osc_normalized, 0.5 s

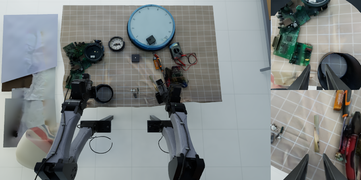R 237 -204 42, 43 22 -87, 44 -90 -1, 39. L 254 237 82, 43 6 -90, 2 -100 -6, 40. Camera 161 -44 823, 11 0 -99, 0 -100 0

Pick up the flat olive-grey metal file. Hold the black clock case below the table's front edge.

[0.000, 0.000, 0.000, 0.000, 0.000, 0.000, 0.18, -0.073, 0.031, 0.000, 0.001, -0.001, 0.001, 0.13]
